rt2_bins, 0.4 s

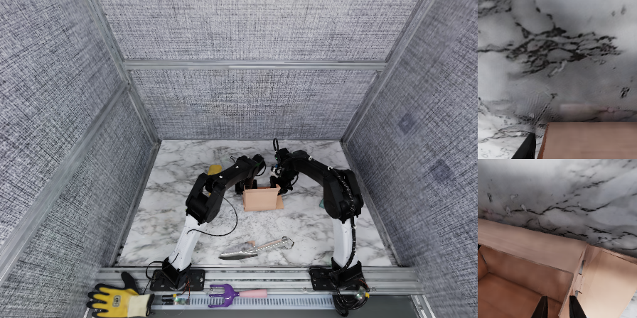R 348 -91 42, -17 37 -91, 6 -92 -39, 18. L 364 41 16, 5 4 -100, 1 -100 -4, 40. Camera -124 72 881, 64 0 -77, 0 -100 0

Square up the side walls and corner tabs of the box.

0 128 128 128 129 127 129 209 128 128 128 128 128 128 145
